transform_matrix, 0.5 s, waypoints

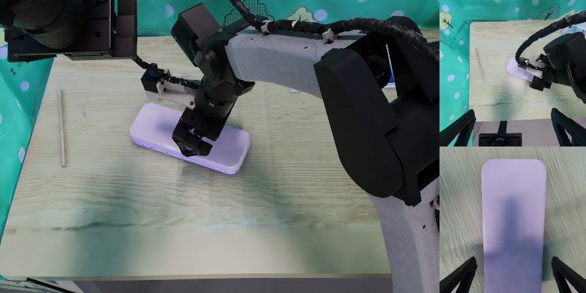R 345 78 47, 12 32 -94, 94 -34 0, 93. L 274 176 313, 48 -1 -88, 1 -100 2, 93. Camera -109 -3 690, 55 6 -84, 3 -100 -4
right matrix: 0.316 0.941 0.118 0.345 0.884 -0.337 0.323 0.078 0.344 0.002 -0.939 0.047; gripper: 0.093
left matrix: 0.878 0.014 0.478 0.274 0.022 -1.000 -0.012 0.176 0.478 0.021 -0.878 0.313; gripper: 0.093

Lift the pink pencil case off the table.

right matrix: 0.327 0.938 0.111 0.343 0.884 -0.345 0.315 0.074 0.334 -0.005 -0.943 0.029
